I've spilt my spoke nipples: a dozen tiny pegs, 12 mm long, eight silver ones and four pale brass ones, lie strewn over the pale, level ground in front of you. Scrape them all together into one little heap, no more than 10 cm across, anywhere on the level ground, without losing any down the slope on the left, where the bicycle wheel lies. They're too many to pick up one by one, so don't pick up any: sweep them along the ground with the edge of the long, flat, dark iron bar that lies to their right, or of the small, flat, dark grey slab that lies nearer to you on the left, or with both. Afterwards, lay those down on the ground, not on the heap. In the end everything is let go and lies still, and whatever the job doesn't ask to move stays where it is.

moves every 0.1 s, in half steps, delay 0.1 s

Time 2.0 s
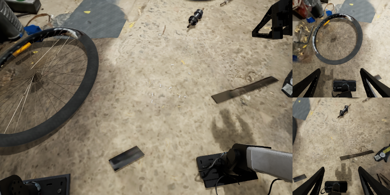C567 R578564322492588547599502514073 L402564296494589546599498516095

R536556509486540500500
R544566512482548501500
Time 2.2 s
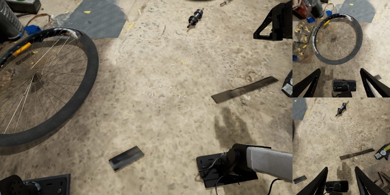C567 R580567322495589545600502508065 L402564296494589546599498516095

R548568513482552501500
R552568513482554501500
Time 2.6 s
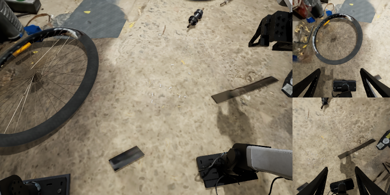C567 R586578324503594535599502485065 L402564296494589546599498516095

R553566507484556504500
R553568505484556504500
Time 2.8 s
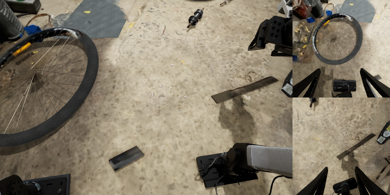C567 R590583325507595530596502472065 L402564296494589546599498516095

R553570501485556506500
R552570499483556506500
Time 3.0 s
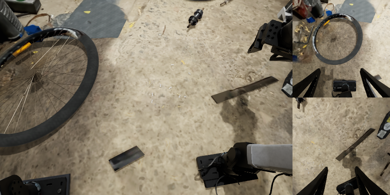C567 R593589326509596525591502459065 L402564296494589546599498516095

R550568499483556508500
R550570497485556510500
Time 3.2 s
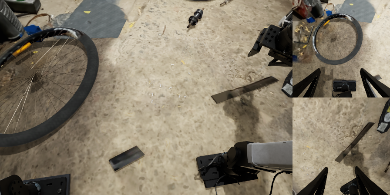C567 R597594326510598520585502447065 L402564296494589546599498516095

R549570491485554510500
R549570489486554512500
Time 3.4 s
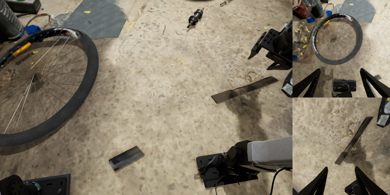C567 R601599326509598515577502436065 L402564296494589546599498516095

R545570490486554514500
R543572490486554516500
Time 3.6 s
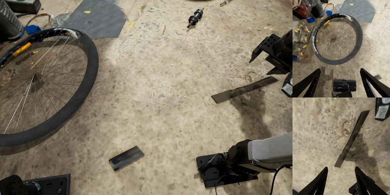C567 R606605326509599511568502426065 L402564296494589546599498516095

R538572487486552516500
R525552488490538514500
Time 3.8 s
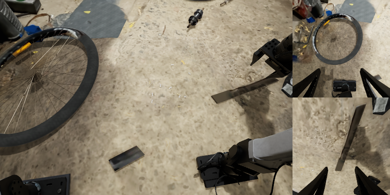C567 R610610326507599507557502418065 L402564296494589546599498516095

R516548488491530511500
R510544488493524511500
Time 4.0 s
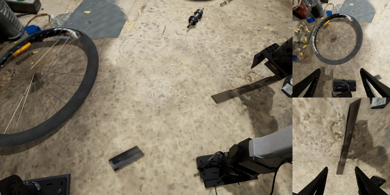C567 R613614326505600505549502413065 L402564296494589546599498516095

R510546486493524511500
R508546485491522511500
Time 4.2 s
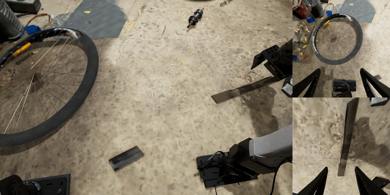C567 R614617326504600505544503410065 L402564296494589546599498516095

R504534487493516509500
R500530488495510507500
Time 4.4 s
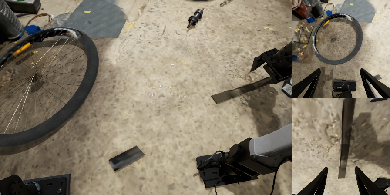C567 R616620326502600504539503408065 L402564296494589546599498516095

R496528486495508507500
R496528486493506507500
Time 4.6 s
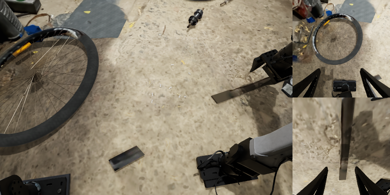C567 R616621326502600504538503407065 L402564296494589546599498516095

R496528486493506507500
R496530486493506505500
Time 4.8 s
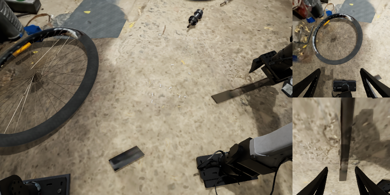C567 R616622326501600504537504407065 L402564296494589546599498516095

R496530484493504505500
R496522484493504505500
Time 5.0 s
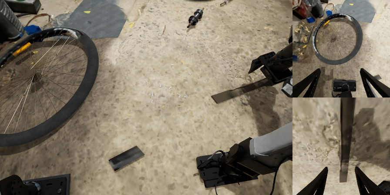C567 R616624326501600504536504407065 L402564296494589546599498516095

R496518484493504505500
R494512485493504505500
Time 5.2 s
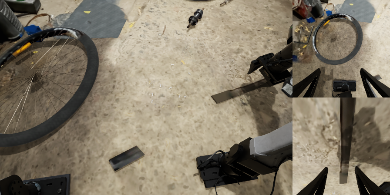C567 R616625326501600505536504407065 L402564296494589546599498516095

R494512483493504505500
R494512483491502505500
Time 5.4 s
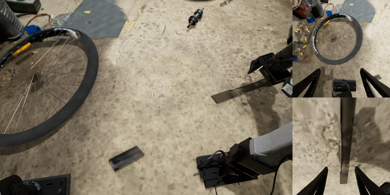C567 R617625326501600505536504407065 L402564296494589546599498516095

R494512483491502505500
R494510483493502505500
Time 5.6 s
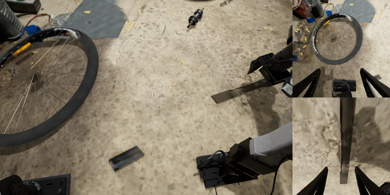C567 R617625326501600504535504407065 L402564296494589546599498516095

R494506485495502505500
R494502489
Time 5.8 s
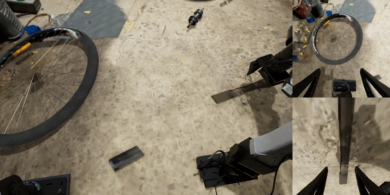C567 R616626325500600503535502406065 L402564296494589546599498516095

R497500494
hold
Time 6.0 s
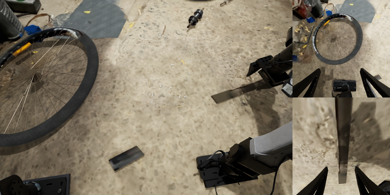C567 R616627324499600502534502406065 L402564296494589546599498516095

hold
hold
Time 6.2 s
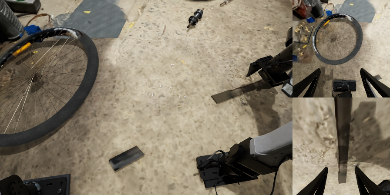C567 R616627324499600501534502406065 L402564296494589546599498516095

hold
R502514498
R503528495
R506528497
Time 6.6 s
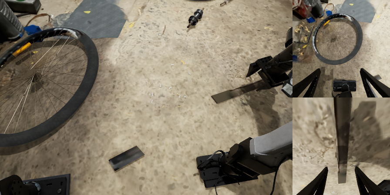C567 R616627323498600501534501406065 L402564296494589546599498516095

R509528505
R510528511
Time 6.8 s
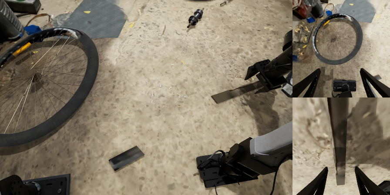C567 R615630322498600499534500406065 L402564296494589546599498516095

R508528511
R507526509504500497500
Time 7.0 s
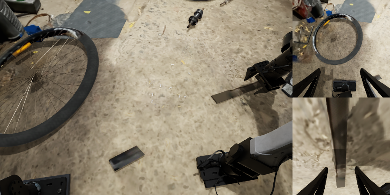C567 R616632322498600500533500406065 L402564296494589546599498516095

R508518511
R508516511
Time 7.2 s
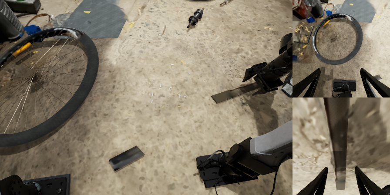C567 R616634322498600500533500406065 L402564296494589546599498516095

R507518509
R505522507
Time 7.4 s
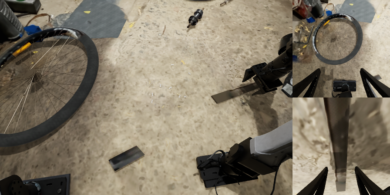C567 R616634322498600500533501406065 L402564296494589546599498516095

R505520507
R505514509
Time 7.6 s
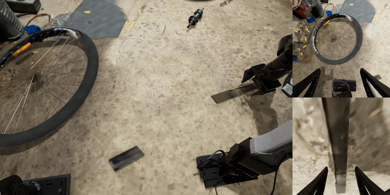C567 R616636322498600500533501406065 L402564296494589546599498516095

R505508509
R505504507
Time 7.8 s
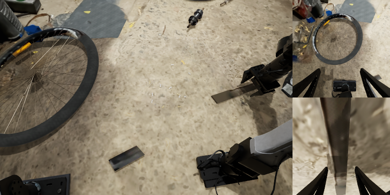C567 R616637322498600500533501406065 L402564296494589546599498516095

R505504507
R505504507
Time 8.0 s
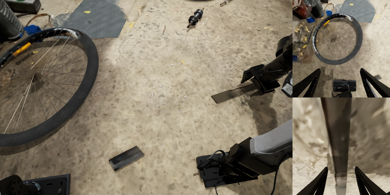C567 R616637322498600500533501406065 L402564296494589546599498516095

R505504507
R503502506
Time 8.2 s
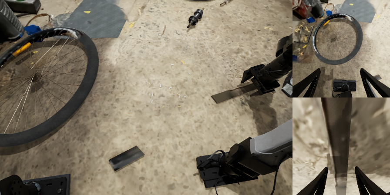C567 R616637323498600501533501406065 L402564296494589546599498516095

R503502504
hold
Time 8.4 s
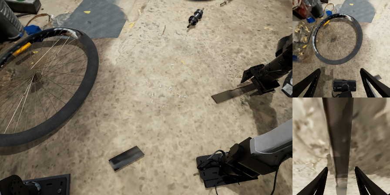C567 R616637323499600501533502406065 L402564296494589546599498516095

hold
hold
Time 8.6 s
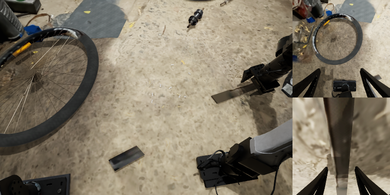C567 R617637323499600502533502406065 L402564296494589546599498516095

hold
R500500498498498500460
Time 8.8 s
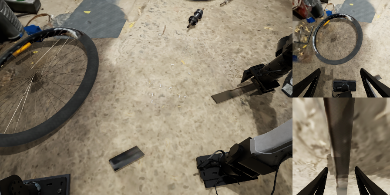C567 R617637323499600502533502406065 L402564296494589546599498516095

R500500498498498500460
R500500498498500500460
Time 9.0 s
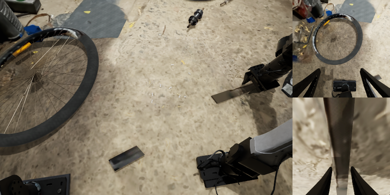C567 R617637323499600502533502406040 L402564296494589546599498516095

R500500498498500500467
R500500498498500500468
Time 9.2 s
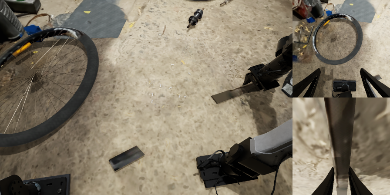C567 R617637323499600502533502406034 L402564296494589546599498516095

R500500498498500500468
R500488498
R500478498
R500460498
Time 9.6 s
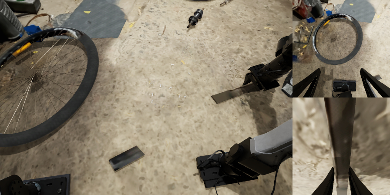C567 R617637323499600502533502406034 L402564296494589546599498516095

R500442498
R500432502
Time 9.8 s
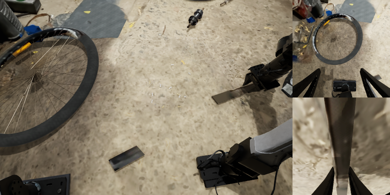C567 R616637322498600499534500406034 L402564296494589546599498516095

R505428507506500497490
R506436513509500495490
